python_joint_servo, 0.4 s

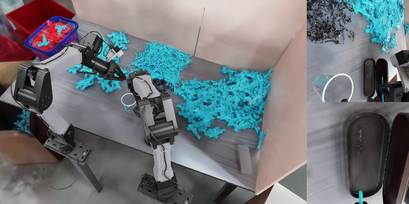R joints 41 106 79 -76 11 55, 230 -63 84, -6 -28 -96, -20 -94 28, 3. L joints 2 86 65 -47 48 -5, 329 125 181, 29 -72 -64, -16 -69 71, 20. Camera -234 -290 1001, 51 24 -83, 42 -91 0
right.servo_j([0.716, 1.853, 1.379, -1.320, 0.186, 0.958])
right.gripper.move(0.003)
left.servo_j([0.042, 1.493, 1.142, -0.818, 0.832, -0.091])
left.gripper.move(0.020)

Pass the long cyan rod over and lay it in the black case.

right.servo_j([0.724, 1.886, 1.366, -1.336, 0.209, 0.992])
right.gripper.move(0.000)
